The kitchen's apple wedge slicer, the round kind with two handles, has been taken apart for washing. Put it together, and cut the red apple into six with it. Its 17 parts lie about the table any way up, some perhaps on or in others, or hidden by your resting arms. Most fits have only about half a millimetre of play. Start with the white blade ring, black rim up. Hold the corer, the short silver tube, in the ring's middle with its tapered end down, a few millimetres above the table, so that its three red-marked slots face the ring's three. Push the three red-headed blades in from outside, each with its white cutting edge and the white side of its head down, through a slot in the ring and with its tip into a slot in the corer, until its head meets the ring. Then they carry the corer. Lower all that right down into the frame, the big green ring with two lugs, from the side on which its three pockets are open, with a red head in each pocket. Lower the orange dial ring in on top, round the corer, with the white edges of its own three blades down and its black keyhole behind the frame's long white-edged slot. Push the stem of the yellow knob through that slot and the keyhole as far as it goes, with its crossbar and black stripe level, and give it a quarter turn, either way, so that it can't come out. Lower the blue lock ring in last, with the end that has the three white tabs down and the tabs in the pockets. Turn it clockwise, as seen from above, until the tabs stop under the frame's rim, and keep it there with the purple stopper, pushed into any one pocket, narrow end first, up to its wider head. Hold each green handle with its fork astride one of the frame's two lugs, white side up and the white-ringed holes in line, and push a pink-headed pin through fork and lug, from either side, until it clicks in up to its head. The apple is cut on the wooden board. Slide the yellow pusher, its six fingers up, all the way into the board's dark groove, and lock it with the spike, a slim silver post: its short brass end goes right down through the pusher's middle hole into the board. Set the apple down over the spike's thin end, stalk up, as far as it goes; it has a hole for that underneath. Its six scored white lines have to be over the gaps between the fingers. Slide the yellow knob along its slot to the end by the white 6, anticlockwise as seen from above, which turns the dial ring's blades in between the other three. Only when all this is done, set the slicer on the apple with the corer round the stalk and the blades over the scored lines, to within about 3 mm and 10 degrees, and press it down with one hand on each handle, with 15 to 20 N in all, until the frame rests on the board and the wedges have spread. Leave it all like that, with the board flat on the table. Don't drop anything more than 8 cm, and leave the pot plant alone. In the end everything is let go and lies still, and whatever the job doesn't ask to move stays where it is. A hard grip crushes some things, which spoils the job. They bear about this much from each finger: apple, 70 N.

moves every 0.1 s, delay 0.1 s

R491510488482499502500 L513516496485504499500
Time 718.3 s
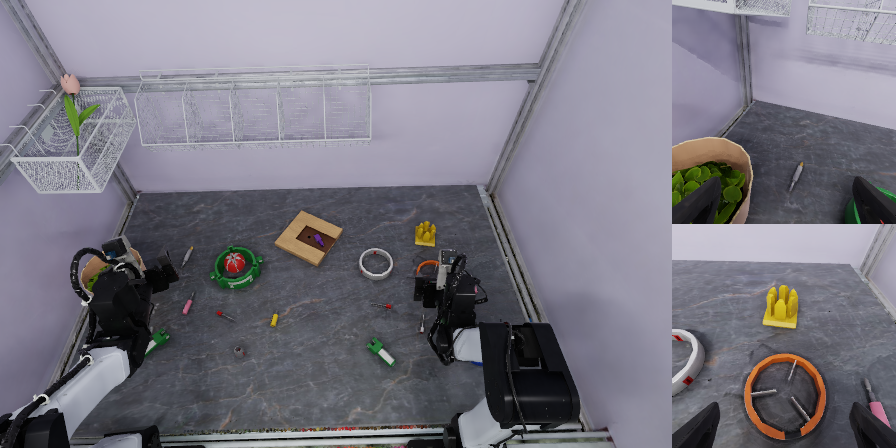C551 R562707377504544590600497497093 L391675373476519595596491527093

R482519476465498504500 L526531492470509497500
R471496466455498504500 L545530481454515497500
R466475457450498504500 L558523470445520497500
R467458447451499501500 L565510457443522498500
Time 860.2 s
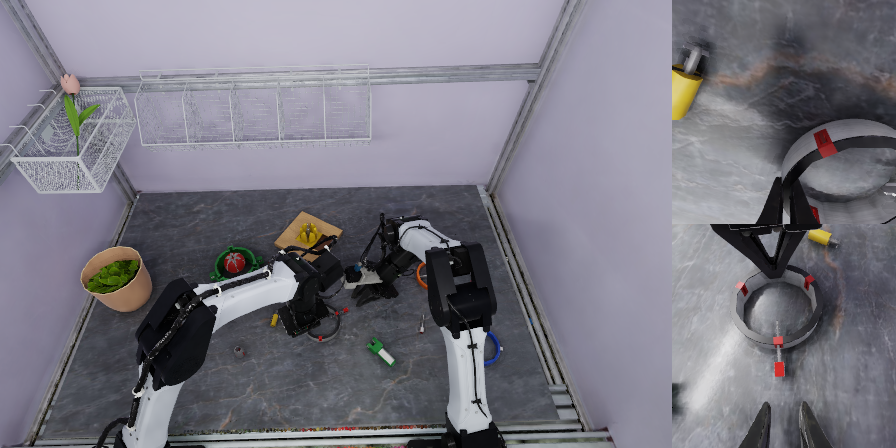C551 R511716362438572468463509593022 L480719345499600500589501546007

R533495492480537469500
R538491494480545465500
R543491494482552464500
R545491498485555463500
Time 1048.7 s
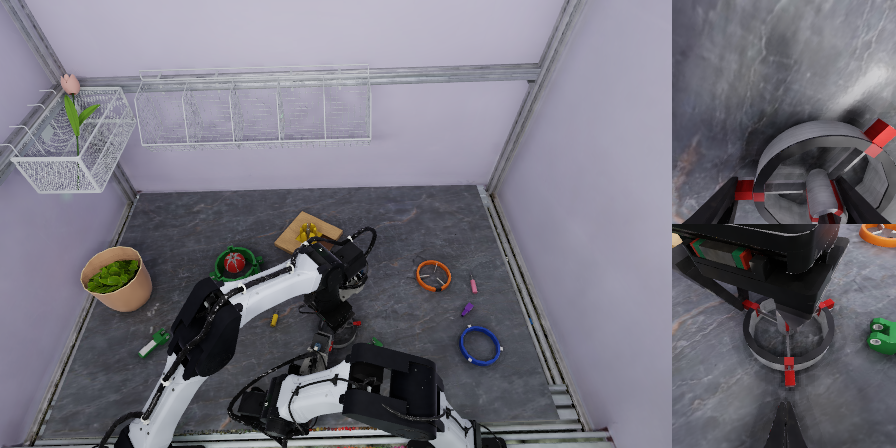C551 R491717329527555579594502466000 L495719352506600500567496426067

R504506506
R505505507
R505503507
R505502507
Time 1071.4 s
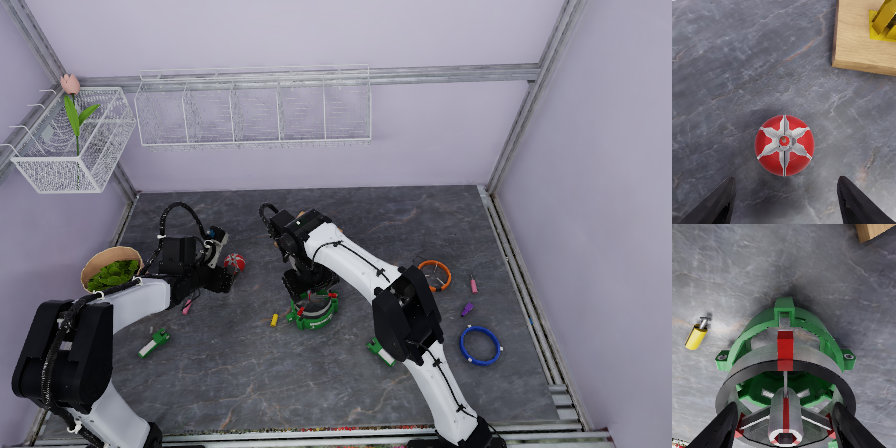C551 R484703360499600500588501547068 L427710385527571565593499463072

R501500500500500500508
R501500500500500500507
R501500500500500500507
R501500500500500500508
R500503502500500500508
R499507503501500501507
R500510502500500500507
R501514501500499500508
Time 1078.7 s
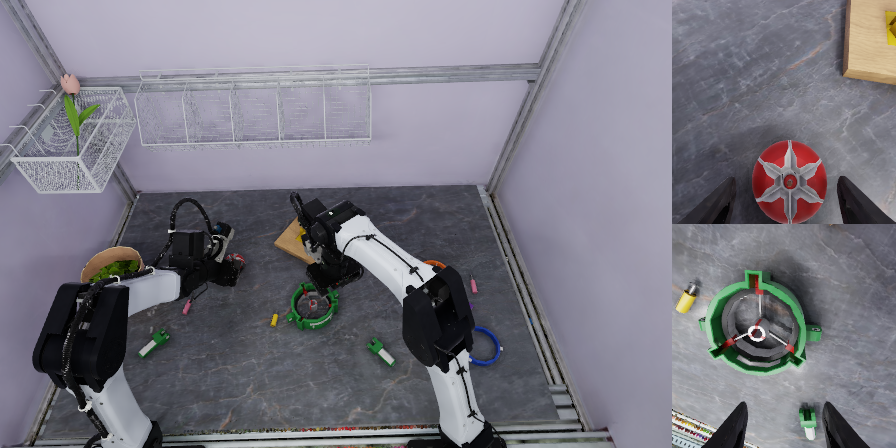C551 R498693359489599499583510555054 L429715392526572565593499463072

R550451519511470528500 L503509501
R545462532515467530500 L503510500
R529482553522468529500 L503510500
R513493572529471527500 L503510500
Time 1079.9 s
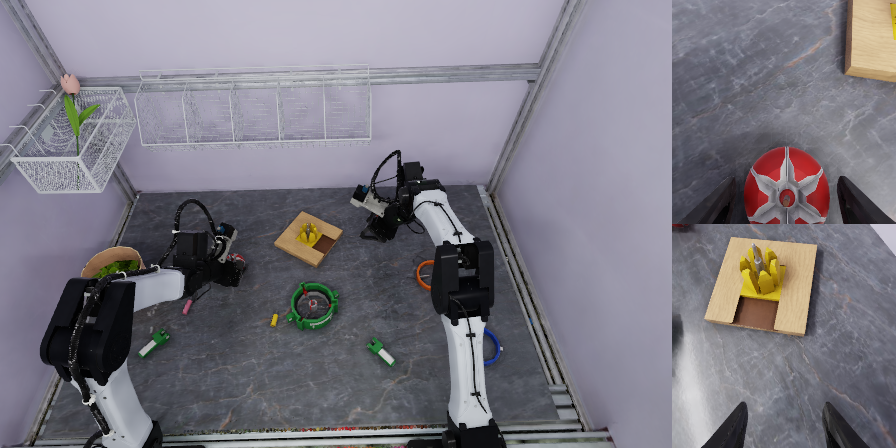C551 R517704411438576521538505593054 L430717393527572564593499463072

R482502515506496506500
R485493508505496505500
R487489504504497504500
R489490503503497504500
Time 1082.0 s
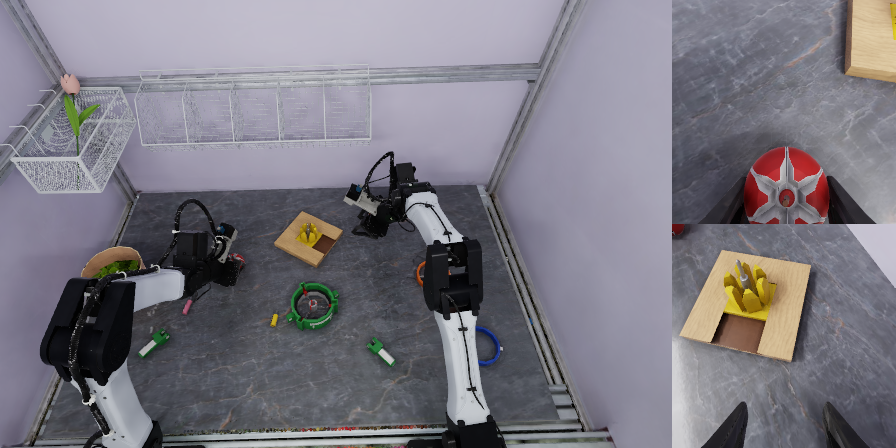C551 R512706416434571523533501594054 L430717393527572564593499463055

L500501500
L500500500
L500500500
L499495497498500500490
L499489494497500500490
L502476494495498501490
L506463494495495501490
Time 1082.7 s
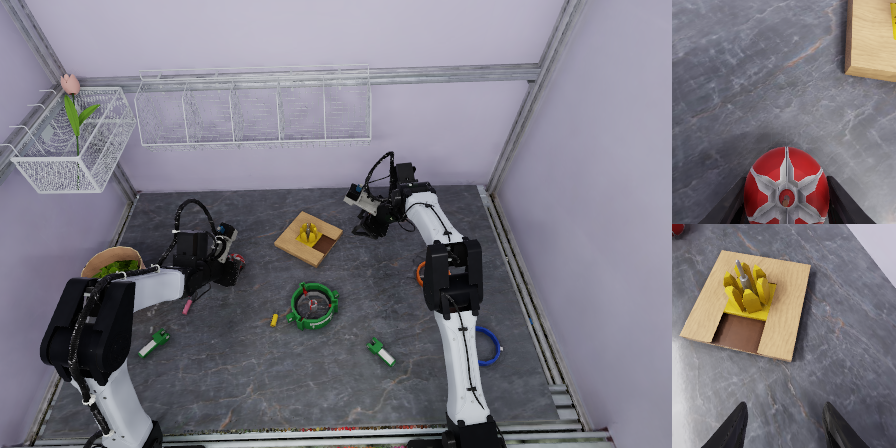C551 R512706416434571523533501594054 L430717392526573563593498463055

L514448501498492501490
L520436510503490501490
L528442517505486500490
L533453519506483500490
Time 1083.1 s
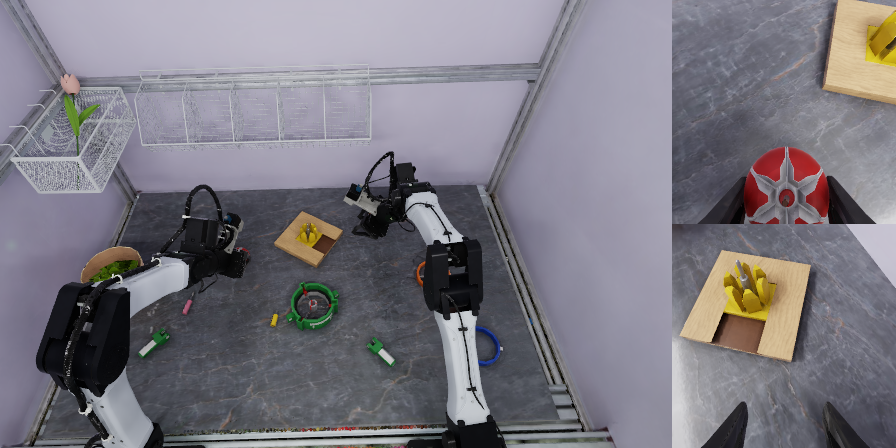C551 R512706416434571523533501594054 L437706393523576561594498467055

L537469516504482500490
L539481516502483501490
L536492515501483502490
L533496514500484502490
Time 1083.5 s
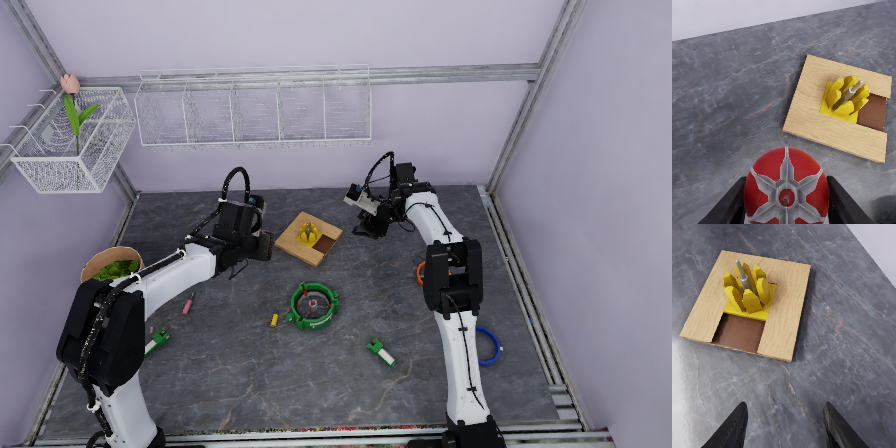C551 R512706416434571523533501594054 L454697398517573567597498477055

L529494513501485502490
L527491514502486501490
L525491513502486501490
L525492512502487502490
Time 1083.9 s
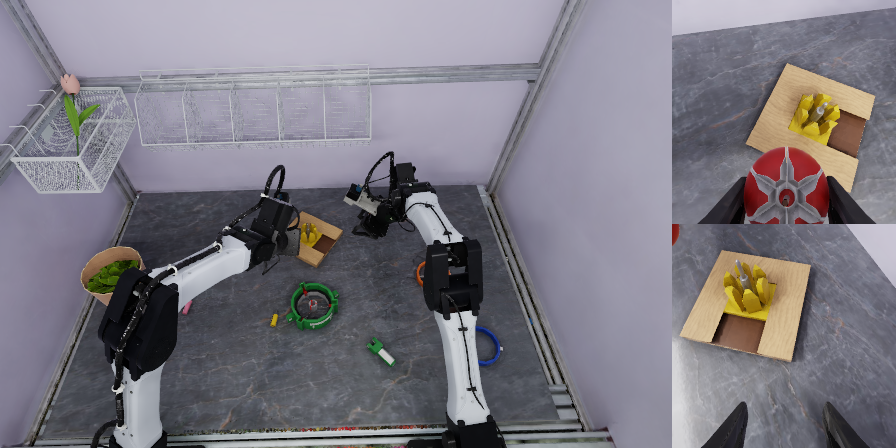C551 R512706416434571523533501594054 L468698401510573567599499487055

L525492512502490501490
L524491512503492501490
L511491509503494501490
L500491506502495502490
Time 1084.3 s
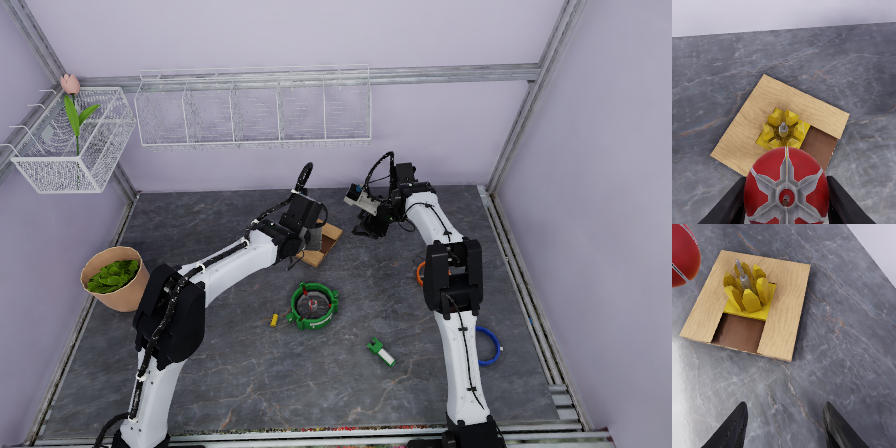C551 R512706416434571523534501594054 L479698404507572569600498492055

L492491504502496502490
L492490505502496502490
L493490506502496501490
L494490506502497501490
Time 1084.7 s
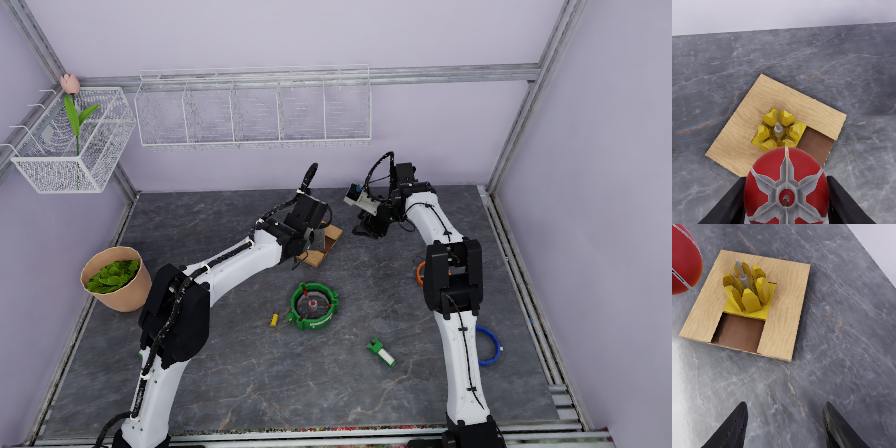C551 R512706416434571523534501594054 L480698404505573569600499494055

L495491505502497501490
L496496503
L497499501
L498501501
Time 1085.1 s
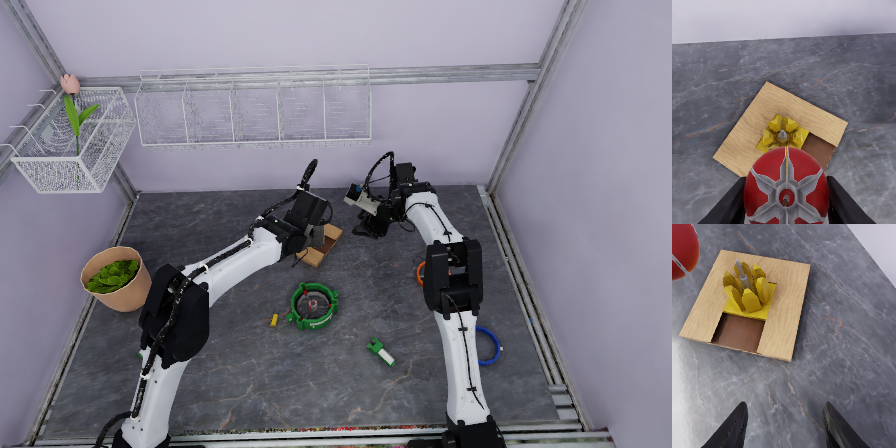C551 R512706416434571523534501594054 L479696405503571570600500496055

hold
hold
hold
hold
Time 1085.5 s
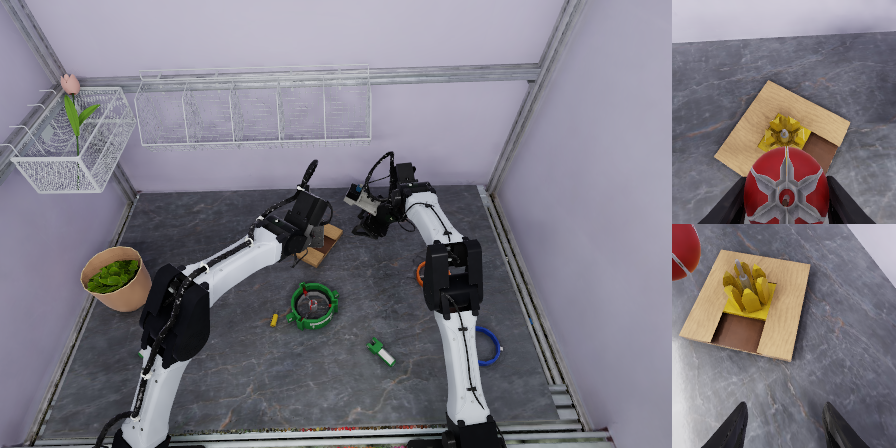C551 R512706416434571523534501594054 L479696405502572570600500496055

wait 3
L499501505499501500490
L499502510497501500490
L498503516497501500490
L497505517496501501490
L497506516495502501490
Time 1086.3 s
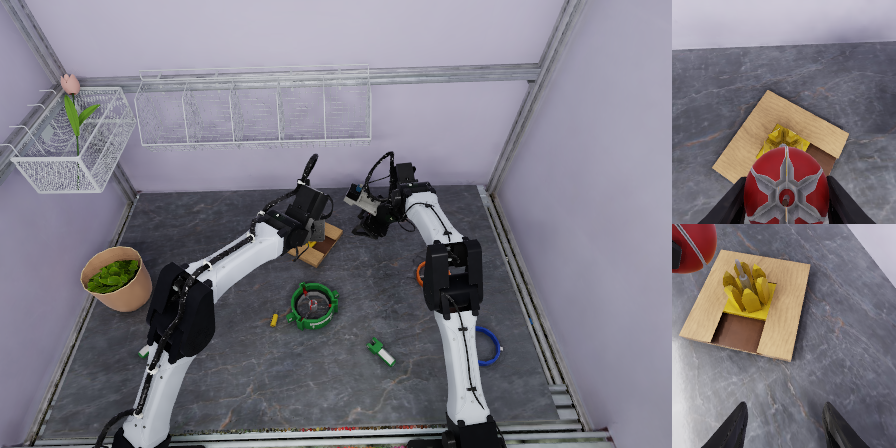C551 R512706416434571523534501594054 L479695410502571570600499498055

L499506514495502501490
L500504512497503500490
L500504510498503500490
L500504505498503500490
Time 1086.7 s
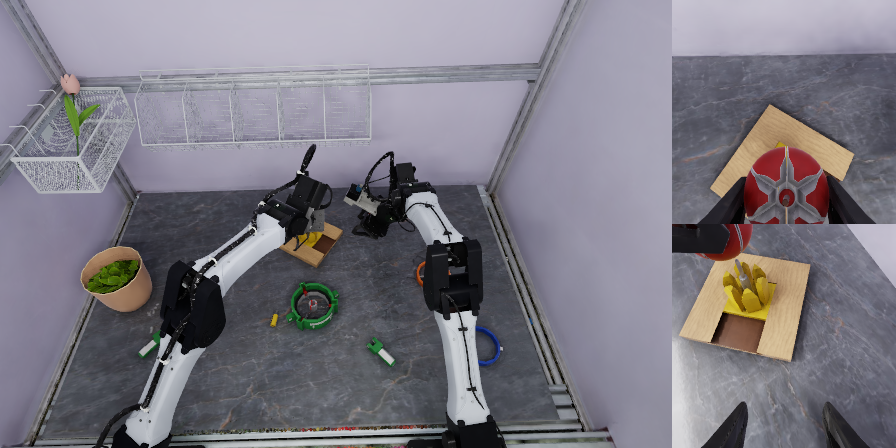C551 R512706416434571523534501594054 L479695416501572570600499499055

L501504502498503500490
L501504499498503500490
L502504498498503500490
L502503499498503500490
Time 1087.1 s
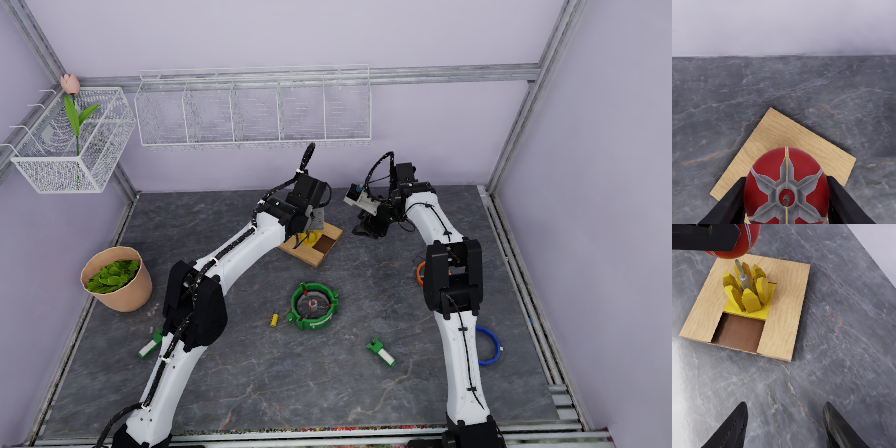C551 R512706416434571523534501594054 L478695417501572570600498499055

L502503499498503500490
L501503499498503500490
L500502499
hold
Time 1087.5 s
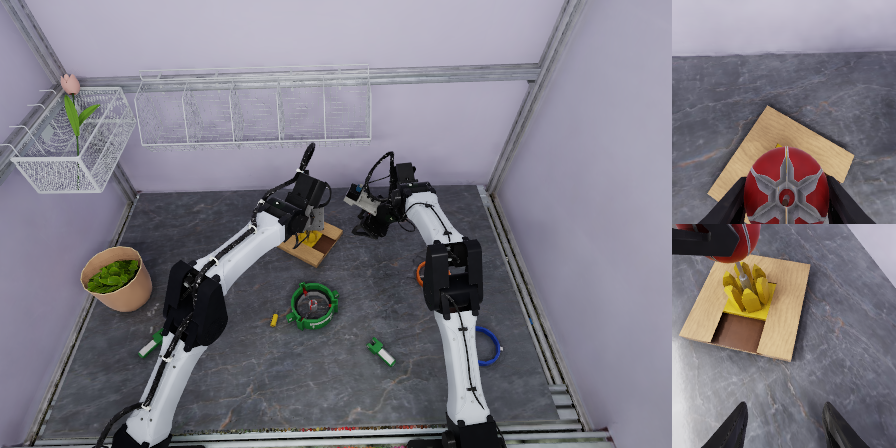C551 R512706416434571523534501594054 L479696417503573569600498497055

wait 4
L500502500
L500502500501499500490
L501504499
L501507498
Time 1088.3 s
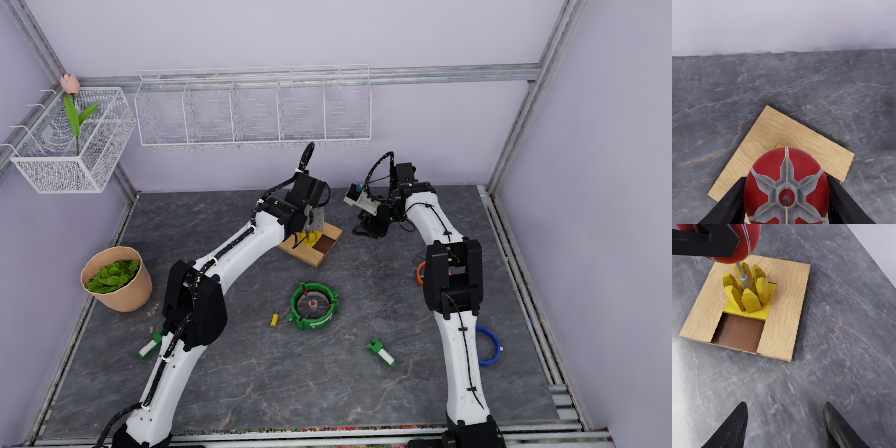C551 R512706416434571523534501594054 L479696417504573568600498496055

L501504499
L501498501
L501496500
L502493501
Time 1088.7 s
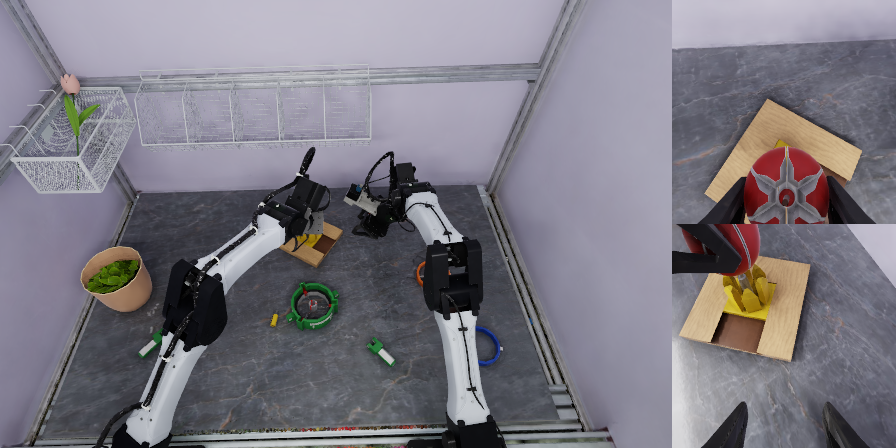C551 R512706416434571523534501594054 L478699416503574567600499496055

L502493501
L502493501
L501493501
L500493501
L499492501
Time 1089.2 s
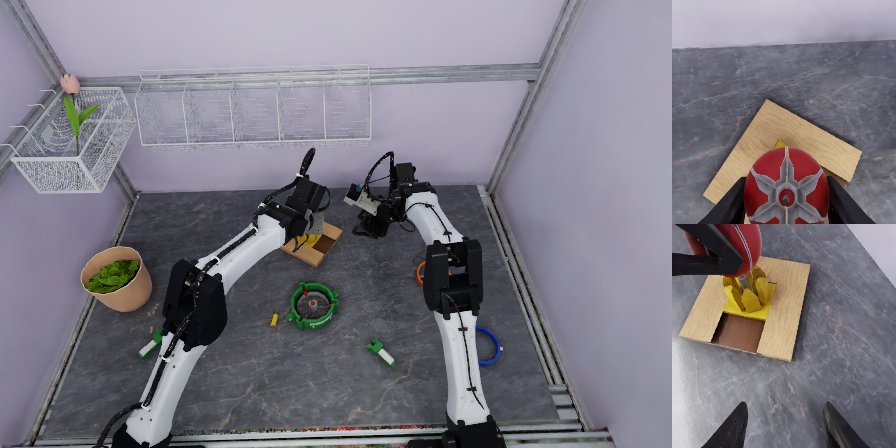C551 R512706416434571523534501594054 L479700416503574567600499496055

L499492501
L499492500
L500492500
L500492500
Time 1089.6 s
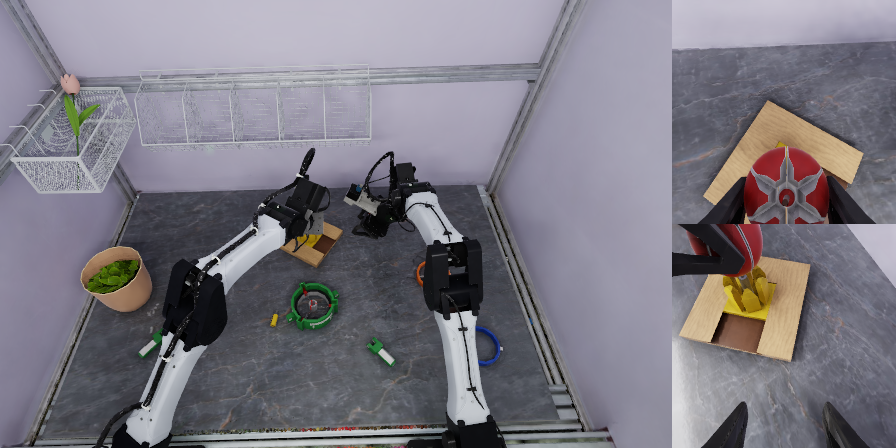C551 R512706416434571523534501594054 L478700417503573568600499497055

L500492500
L500493500
L500495500
hold
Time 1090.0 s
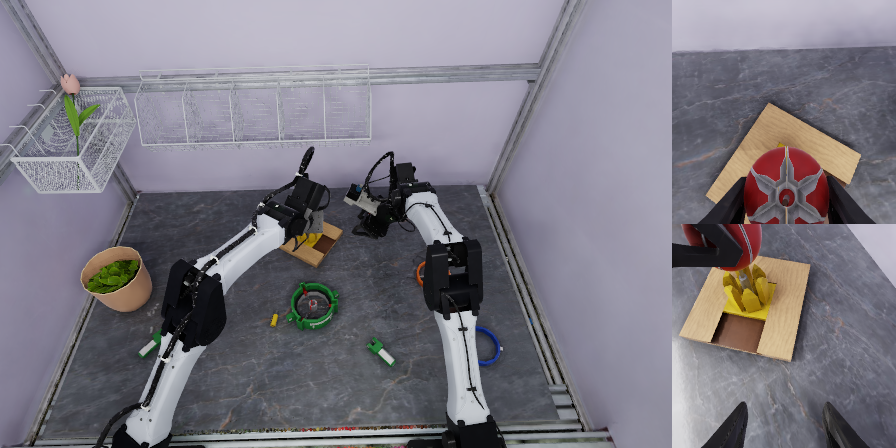C551 R512706416434571523534501594054 L478698417503573569600499497055

hold
L500502500
L500502500
L501502500
L501502500
L501502500
hold
L500502500
L501502499
L501502499
L501502499
L502502499
L502503499499501501490
L502503499
L502502499
L502504499
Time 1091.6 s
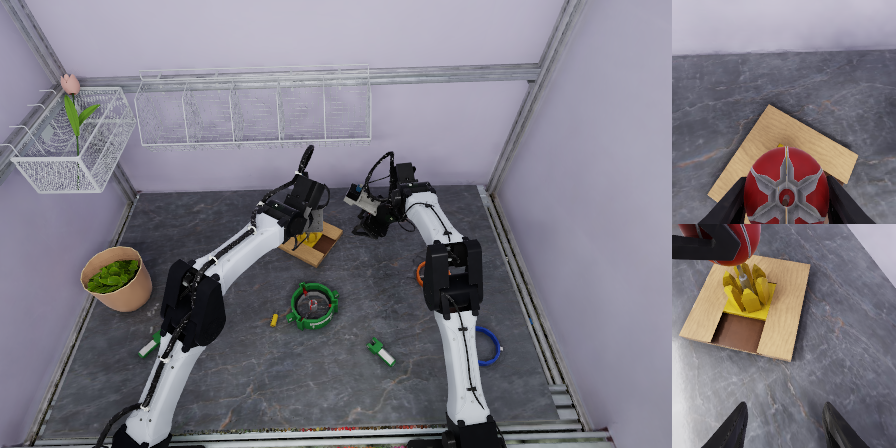C551 R512706416434571523534501594054 L478697417503572569600498498055

L501505499
L501505499
L500505500
L500505500
L500505500
L500505500
L500505500
L500505500
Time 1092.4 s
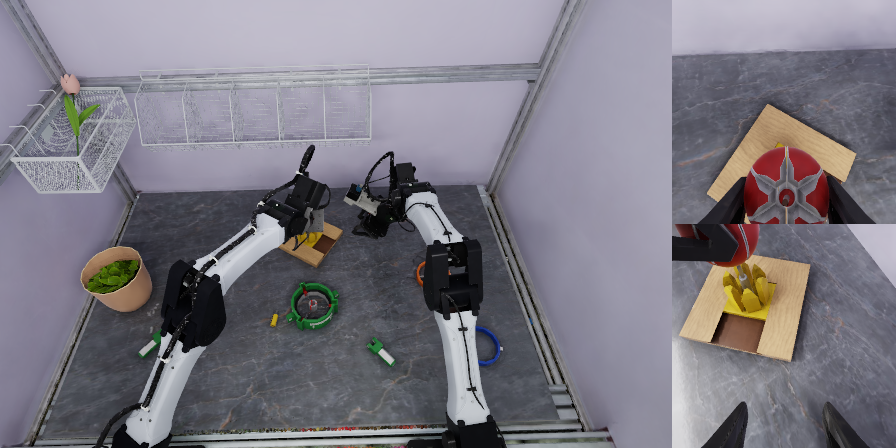C551 R512706416434571523534501594054 L479697416503573569600498497055

L500503500
hold
hold
hold
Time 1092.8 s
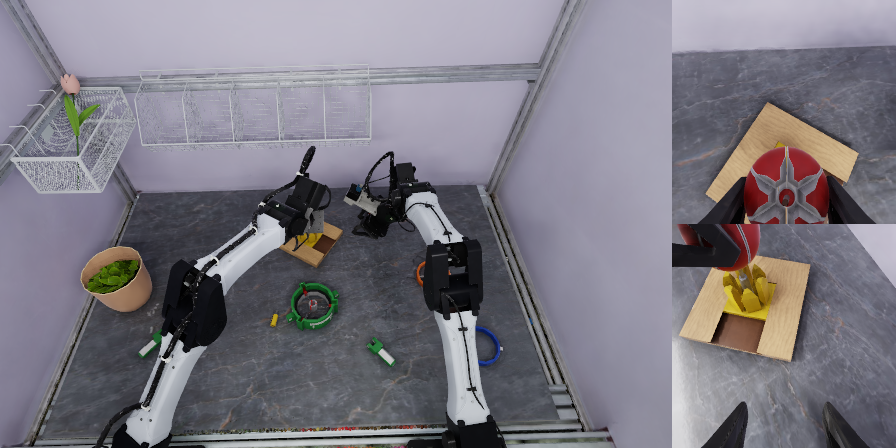C551 R512706416434571523534501594054 L479698416503573568600499497055

hold
L500502500
L500503500
L500505500
L500506500
L500507500
L500509500
L500509500
L500509500
L500509500
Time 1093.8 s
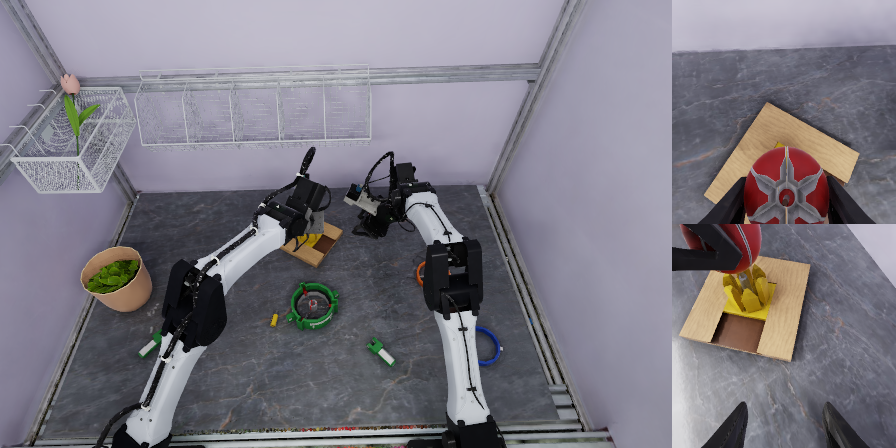C551 R512706416434571523534501594054 L479699416503573569600499497055

L500508500
L500507500
L499507500
L499507500
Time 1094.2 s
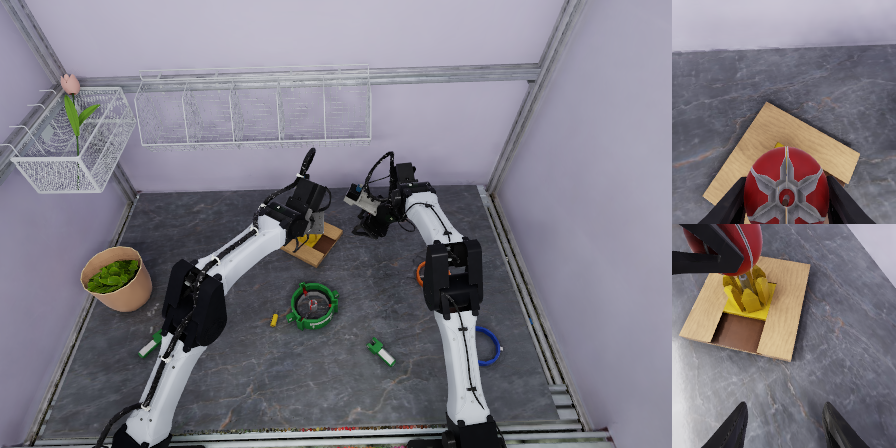C551 R512706416434571523534501594054 L479699417503573569600499497055

L499506499
L500502500
hold
hold
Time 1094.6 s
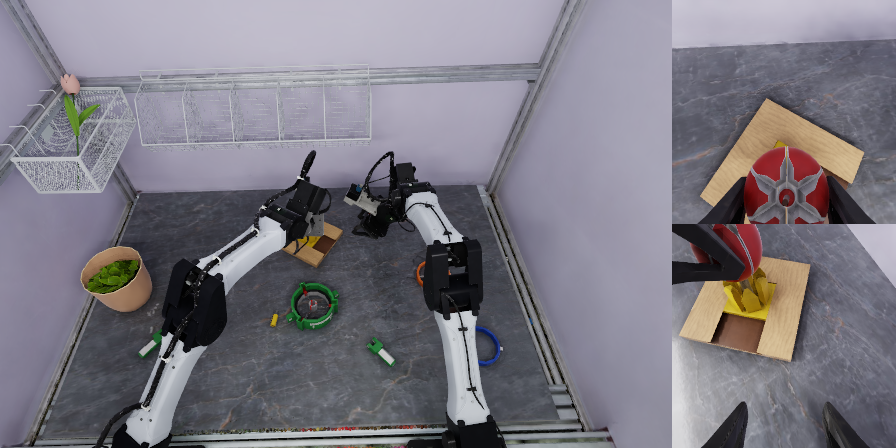C551 R512706416434571523534501594054 L479701416503573568600499497055

hold
L500501500
L500503500
L500505500
L499506500
L499506500
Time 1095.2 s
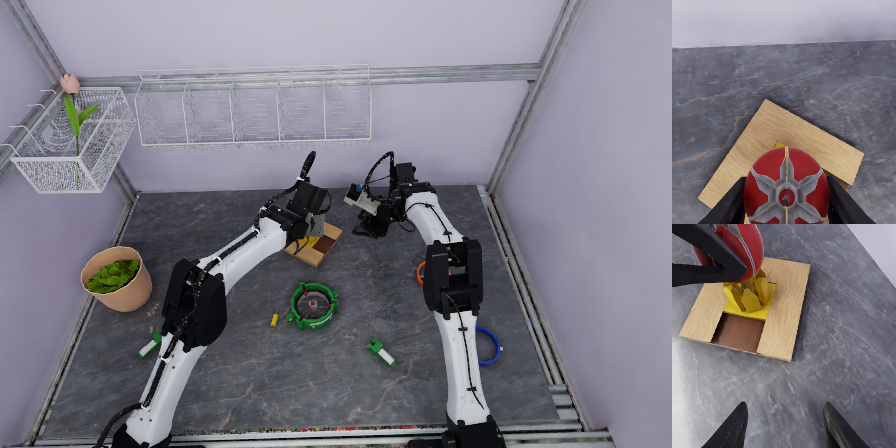C551 R512706416434571523534501594054 L479702416503573569600499497055

L500507500
L499508500
L499508499
L499507499
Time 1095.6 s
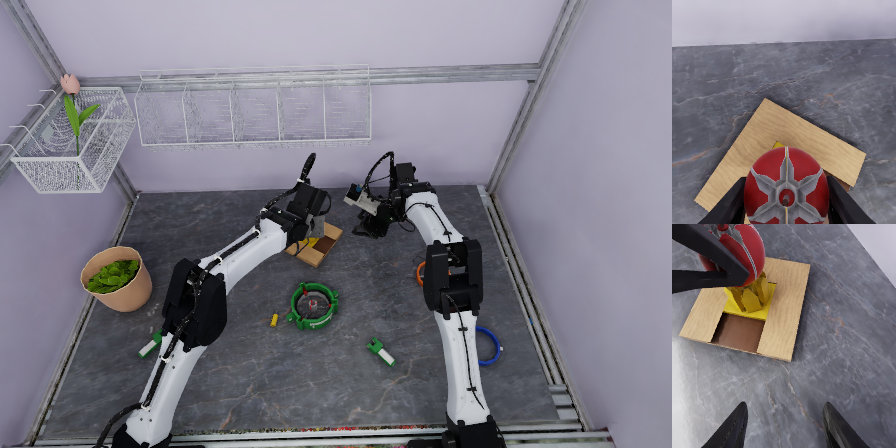C551 R512706416434571523534501594054 L479703417503573569600499497055

L499505499
L499502500
L499502499
L499502499
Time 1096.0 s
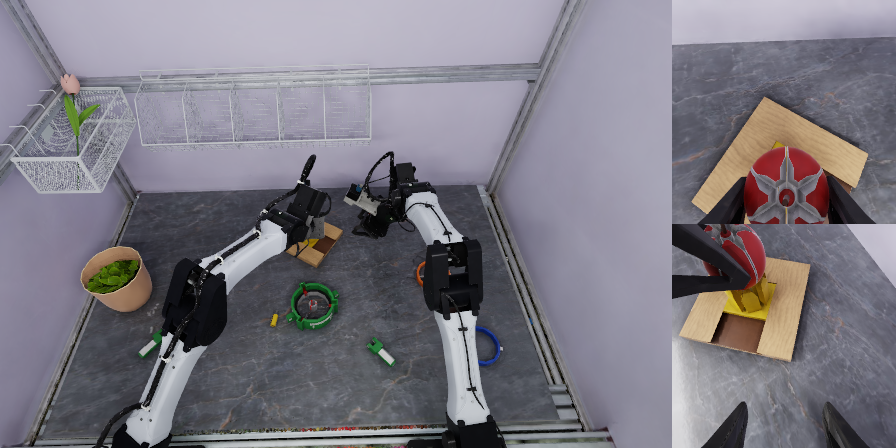C551 R512706416434571523534501594054 L479704417503572569600499497055

L499502499
L499503499
L499502499
L499502499
L499502499
L499502499
L499502499
L499502499
L499502499
L499502499
L499502499
L499502499
L499502499
L500500500
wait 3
L500500500500500500521
L500500500500500500521
L500500500500500500515
hold
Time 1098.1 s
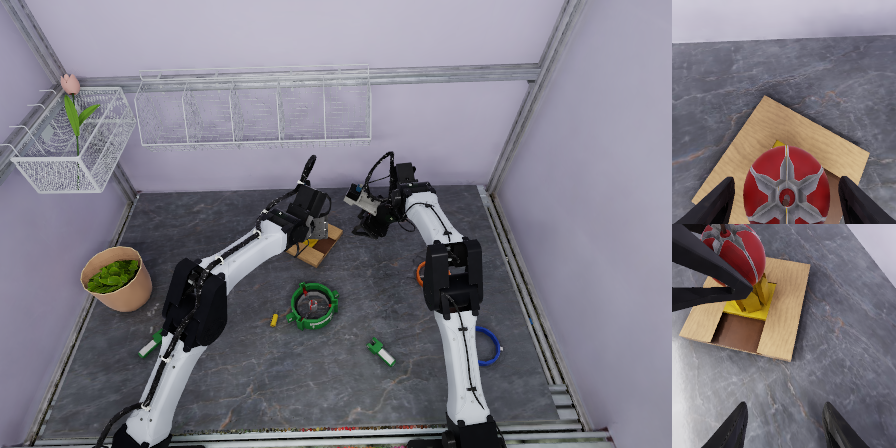C551 R512706416434571523534501594054 L479704416503573568600499497074

L501497501
L501496502
L501496502
L501496502
L501496502
L501497502
L501497501
L501498501
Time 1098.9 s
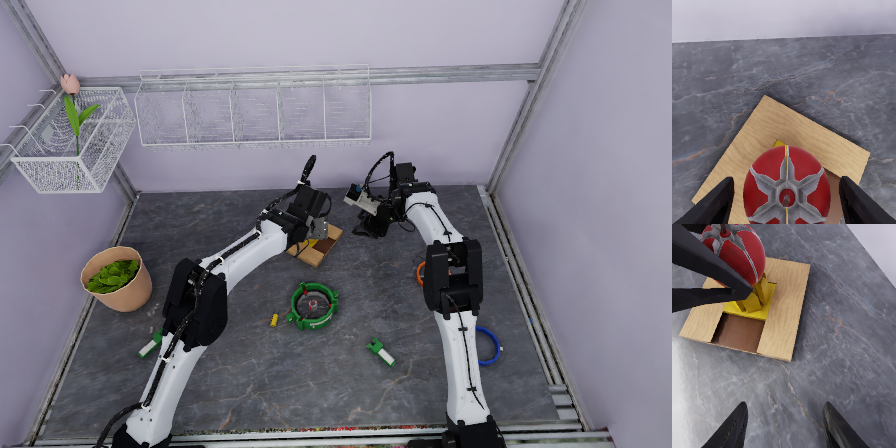C551 R512706416434571523534501594054 L479704416503573568600499497075

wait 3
R508493491499502499500 L500492495
R516486481499504497500 L499486489
R528474464497508494494 L498476480499500500500
R538456457498511492494 L498464472
